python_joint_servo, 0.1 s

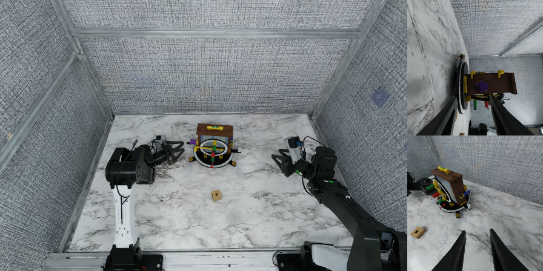R joints -6 70 34 9 -37 -16, 357 -239 179, 77 52 -37, 56 -83 0, 39. L joints 0 138 58 79 59 -89, 477 159 66, 51 -86 0, 0 0 100, 56. Camera -119 60 885, 63 0 -78, -1 -100 0
right.servo_j([-0.099, 1.217, 0.599, 0.151, -0.644, -0.288])
right.gripper.move(0.039)
left.servo_j([0.003, 2.410, 1.006, 1.386, 1.033, -1.558])
left.gripper.move(0.056)

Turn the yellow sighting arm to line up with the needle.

right.gripper.move(0.040)
left.servo_j([0.012, 2.376, 1.002, 1.389, 1.067, -1.558])
